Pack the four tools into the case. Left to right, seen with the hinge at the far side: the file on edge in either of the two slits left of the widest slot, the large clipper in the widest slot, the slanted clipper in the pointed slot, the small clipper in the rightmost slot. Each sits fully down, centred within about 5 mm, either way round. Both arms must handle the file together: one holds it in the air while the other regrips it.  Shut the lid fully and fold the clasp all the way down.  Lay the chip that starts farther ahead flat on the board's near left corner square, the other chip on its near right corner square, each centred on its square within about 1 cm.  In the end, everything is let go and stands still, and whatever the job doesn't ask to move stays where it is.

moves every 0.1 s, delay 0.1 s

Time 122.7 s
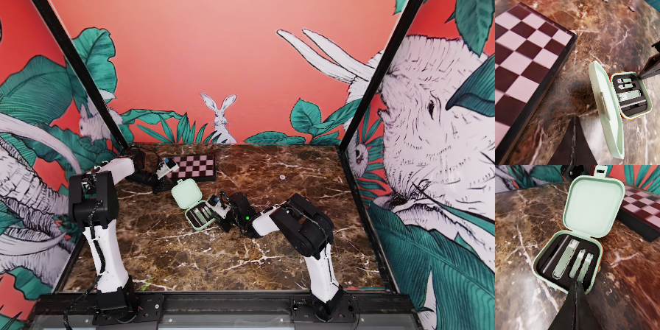C550 R471713357425555535543501590000 L431707386568572515546474415000

R501507500 L500496503
R502510500 L500496503
R503511500 L500496503
R504513498497501497500 L500496503
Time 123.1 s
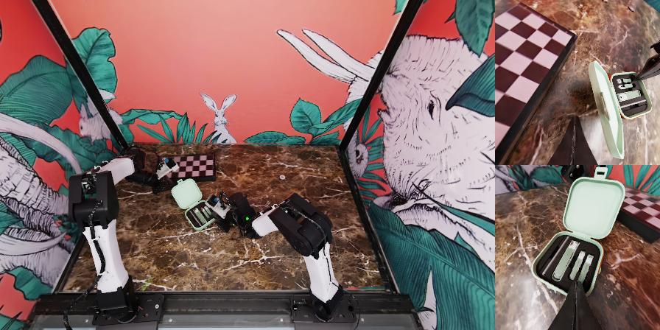C550 R470713357424554536543501590000 L431707386568571515546474415000

R505516497496501496500 L500496503
R505517497496501495500 L500497502
R506520496496501495500 L500498501
R500500500500500500500
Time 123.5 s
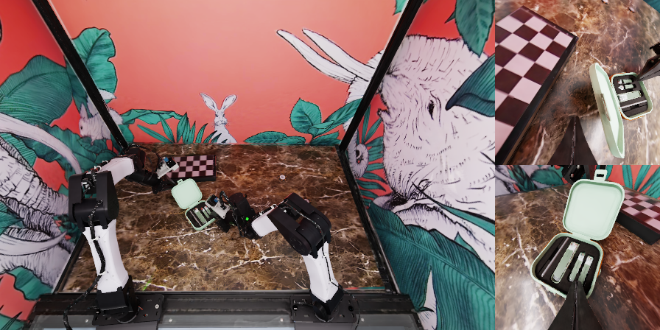C550 R470713357423553536543501590000 L431706386568571516546475415000

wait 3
R501505499
R502510498498500498500
R502510498 L500494500
R502510498 L500490500
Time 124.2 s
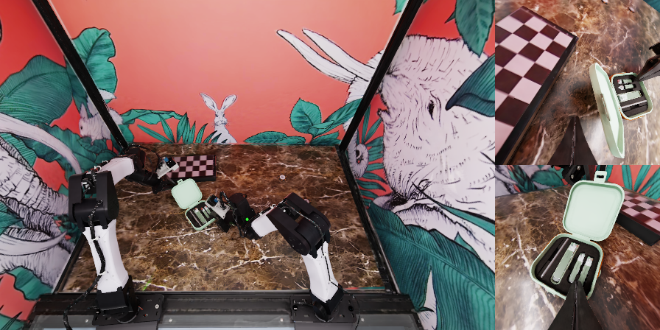C550 R470713357423552536543501590000 L431706386568571516546475415000

R503509498498500498500 L503486496
R503510498498500498500 L507483491
R503510498498500497500 L512482483
R503510498498500497500 L515484477
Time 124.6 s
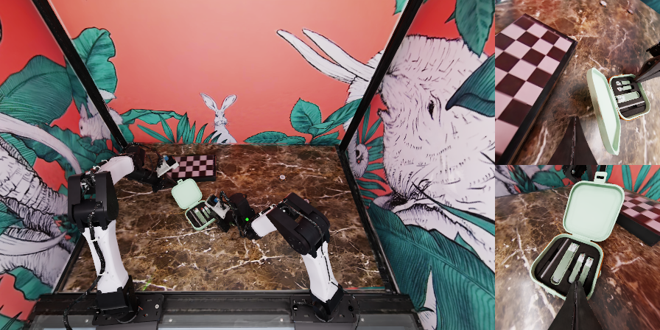C550 R470713358423552536543501590000 L432703387568571517545477414000

R503510498498500497500 L514486477
R503510498498500497500 L510487482497498499500
R503509498498500497500 L509488485497498500500
R503510498498500497500 L508488484497498500500
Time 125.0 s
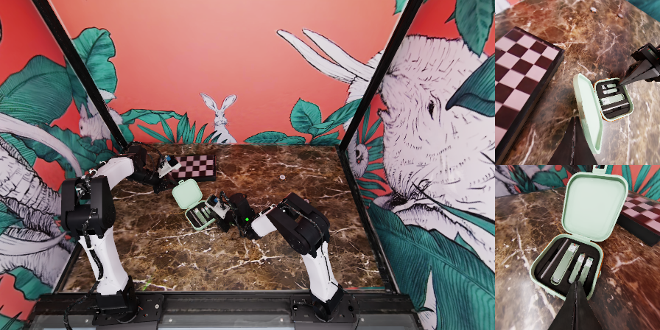C550 R470713358423552536543501590000 L437697381569571517544478413000

R503510498498500497500 L510488481496498500500
R503510498497500497500 L510489480496498500500
R503510498497500497500 L511491479496497500500
R503510498498500497500 L511493479496497500500
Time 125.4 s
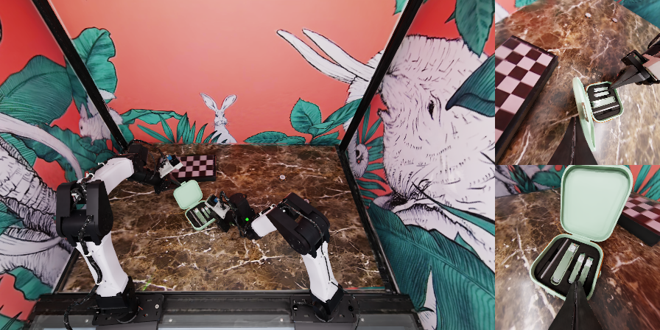C550 R470713358423552536543501590000 L440692378569570517544478413000

R503510498498500497500 L511495478496497500500
R503510498498500497500 L511496480497497501500
R503510498498500497500 L512500480497497501500
R503510498498500497500 L513504481497497501500
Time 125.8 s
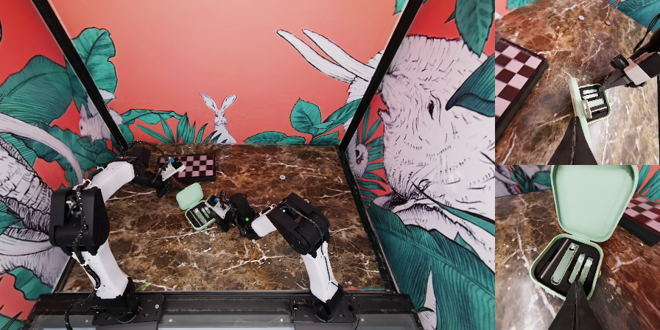C550 R470713358423552536543501590000 L445689372570570516543477413000

R503509498498500497500 L513510484497497502500
R503509498497501497500 L511513487498497502500
R502495499497501497500 L508515490498496502500
R502481499497502497500 L505514493499496503500
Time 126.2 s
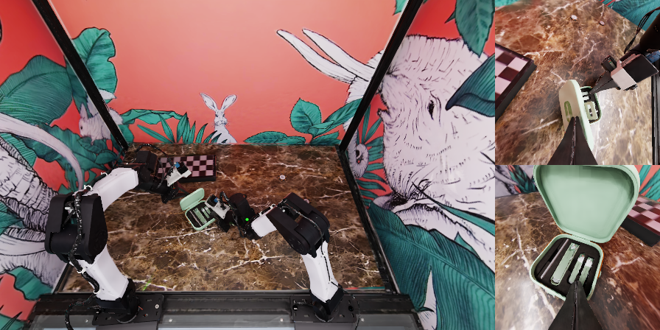C550 R470713358423552536543501590000 L451690366571569514542475413000

R503476499498501496500 L502512495499496503500
R503470499499502498500 L500511496499496503500
R507468499 L501512494500495504500
R511466498504502502500 L502513491502494505500
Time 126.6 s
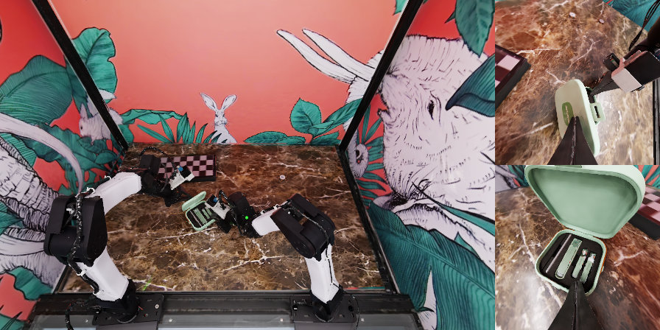C550 R471712355426558533543504590000 L453692364570569515543475413000

R525466489505502503500 L505517488505491507500
R538469482505502503500 L506519488508487509500
R548469476505501503500 L506522492510484511500
R551466477506501504500 L505524497512481511500
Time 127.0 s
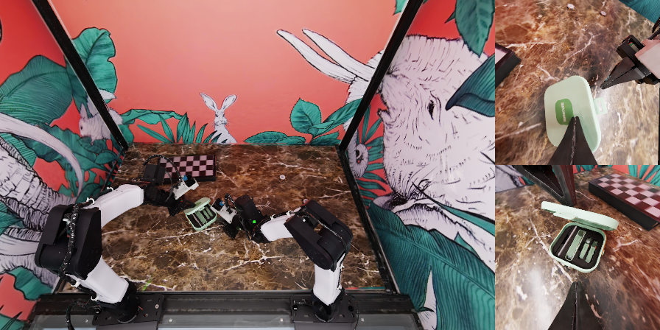C550 R480709347427560532543504590000 L457697357566572520547480414000

R543469500504505503508 L501524504514479511500
R535475523502510501508 L498524508515478511500
R551483563495523495522 L495519513515479510500
R572488590489535489518 L493514516514480508500
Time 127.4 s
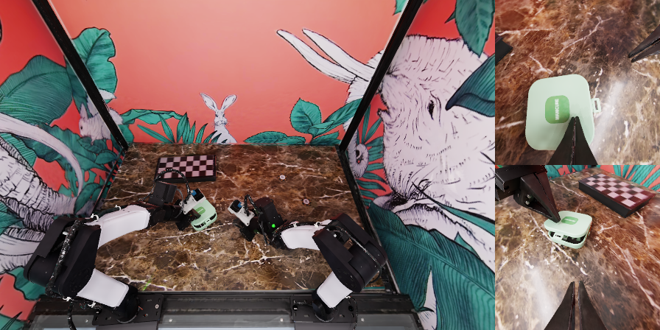C550 R495704347430561537551505586009 L460706351555577532557493418000

R572487593488536489518 L492510517512483506500
R565494575488532489509 L491509516510486504500
R557503553486527489513 L491507513507489502500
R554505547486526490509 L491509510504492502500
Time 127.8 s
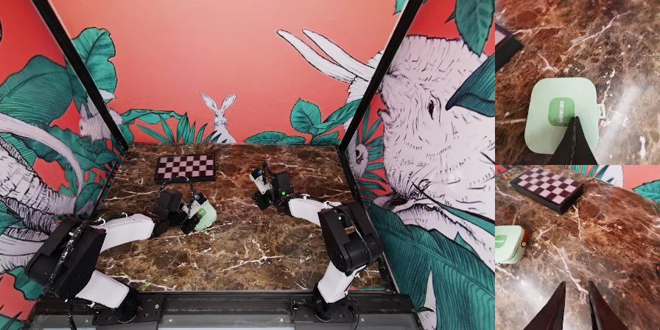C550 R516701376452571551577507563032 L461709353548576544565504424000

R555500552488526490513 L492510507502493502500
R558495555489528491509 L492511505501494502500
R557494554490527491513 L492510504501494502500
R555494551490526491509 L492510502500494502500
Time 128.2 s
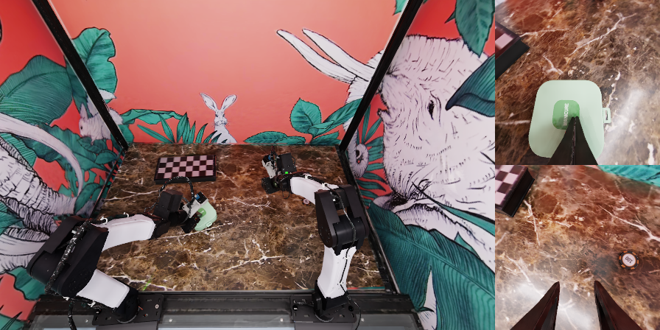C550 R530704392471582549591506542049 L461709355547574547566505425000

R552502544490524491511 L492510502500495502500
R549509538490523492507 L492510501500495502500
R535512520493516494500 L492509501500495502500
R523510507496511496500 L492509501500495502500
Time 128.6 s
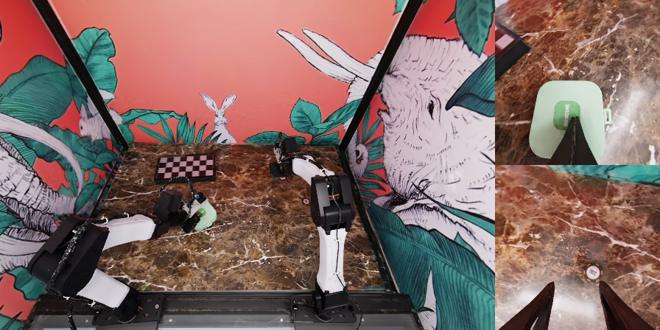C550 R543707408487588545598503521061 L461709355547574548566506425000

R513501500499506497500 L492509501500495502500
R509493504502504498500 L492510501500495502500
R508493504502503498500 L492509501500495502500
R508493504502503498500 L492509501500495502500
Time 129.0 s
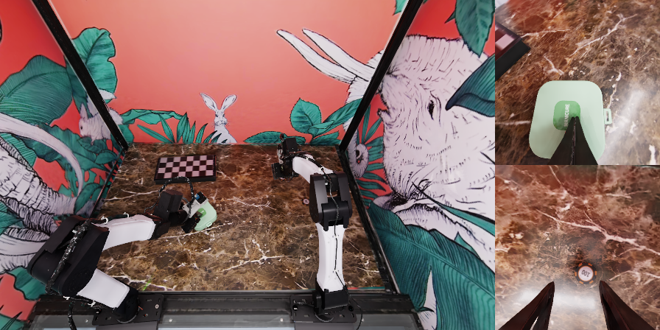C550 R545710408491590542599502517061 L461709355547574548566506426000

R508492504503503498500 L492510501499495502500
R508492505503503498500 L492509501499495502500
R508492505503503498500 L492509501499495502500
R508492505503503499500 L492509501499495502500
R507492505503503499500 L492509501500495502500
R507492505503503499500 L492509501499495502500
R507492505503503499500 L493509501500495502500
R507492505503503499500 L494507501500496502500
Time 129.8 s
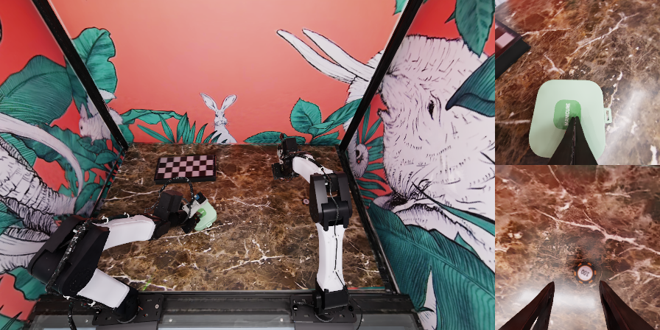C550 R546710408491590542599502516061 L460710355547574548567506426000

R507492505503503499500 L494507501500496502500
R506492504503502499500 L494507501500496501500
R505492504503502499500 L494507500500497501500
R504493504 L495507500500497501500
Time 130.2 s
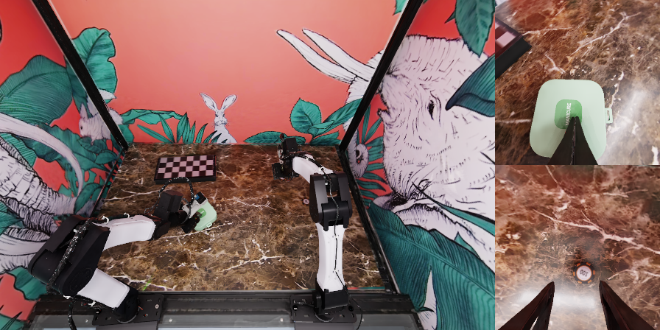C550 R546710408493590542599501515061 L460710355546574549568506427000

R504493504 L495507500499497501500
R503493503 L495506501499497502500
R503493503 L495506501500497501500
R503493503 L495506501500497501500
R503493503 L495506501499497501500
R503492503 L495506501500497501500
R503492503 L495506501500497501500
R503492503 L495506501500497501500
R503493503 L495506500499497501500
R503493503 L496498500499497501500
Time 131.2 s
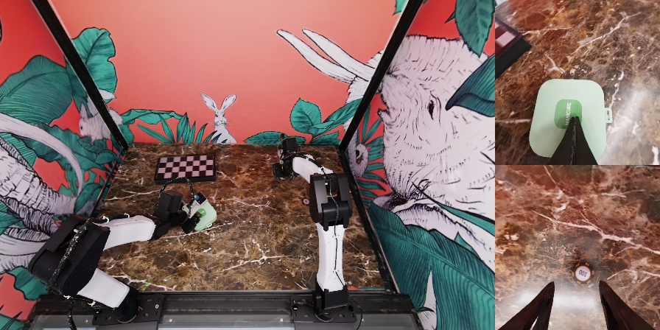C550 R546710408493590543599501514061 L460710355546574549568506427000

R502492503 L498491500499497502500
R502493503 L500485498500496505500
R502493503 L504479497500495508500
R502493503 L509480495502491517500
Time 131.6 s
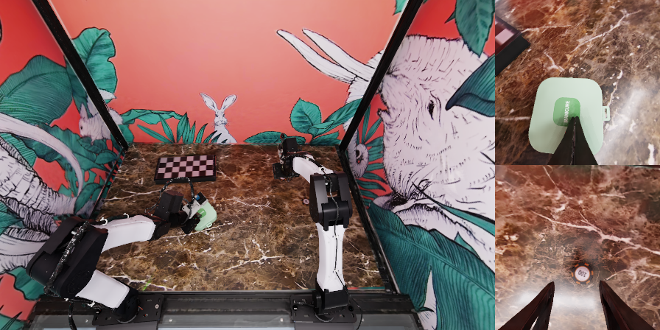C550 R547710408493590543599501514061 L461709354544576548568506427000

R502493503 L511487492503487525500
R502493502 L509495488503483532500
R502493503 L501501488503479536500
R501493502 L492507492503478536500
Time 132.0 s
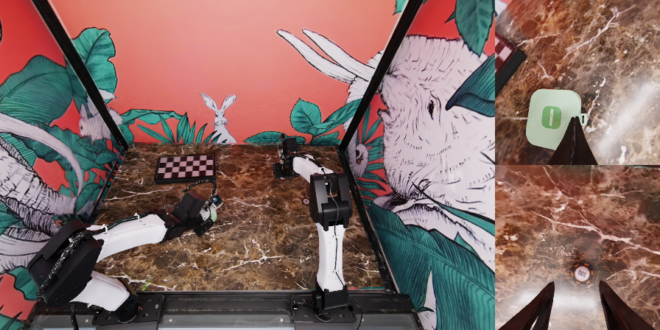C550 R547710408493590543599501514061 L471704349528582551567522429000

R501493502 L486509493504478533500
R501493502 L480508497504482524500
R501493502 L478507500504487516500
R501493502 L480505503504491509500
